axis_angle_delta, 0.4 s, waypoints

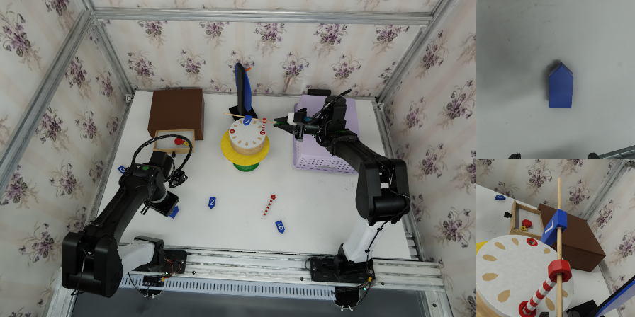R 424 -81 224, 18 97 -13, 89 -10 45, 11. L 160 284 82, 0 3 -100, -43 -90 -3, 40. Camera -140 16 950, 50 3 -86, 5 -100 -1

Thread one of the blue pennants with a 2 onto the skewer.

right position: 0.0 0.0 0.0; rotation: 0.75 -0.66 0.08 0.3; gripper: 0.0
left position: -0.5 -0.3 -0.1; rotation: -0.88 0.41 -0.22 1.5; gripper: 4.0
